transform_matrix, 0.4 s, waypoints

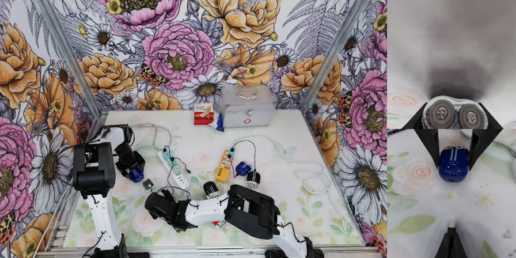R 236 214 24, 63 52 -57, 66 -75 3, 8. L 342 301 20, -19 -17 -97, 65 -76 0, 59. Camera -130 51 881, 65 -1 -76, -2 -100 0
right matrix: 0.418 0.656 0.629 0.236 0.394 -0.755 0.524 0.214 0.818 0.029 -0.574 0.024; gripper: 0.008
left matrix: 0.730 0.655 -0.195 0.342 0.633 -0.756 -0.168 0.301 -0.257 -0.001 -0.966 0.020; gripper: 0.059

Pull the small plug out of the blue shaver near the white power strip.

right matrix: 0.421 0.655 0.627 0.236 0.394 -0.755 0.524 0.212 0.817 0.026 -0.576 0.023; gripper: 0.000
left matrix: 0.730 0.657 -0.190 0.342 0.638 -0.754 -0.156 0.303 -0.246 -0.008 -0.969 0.023; gripper: 0.018
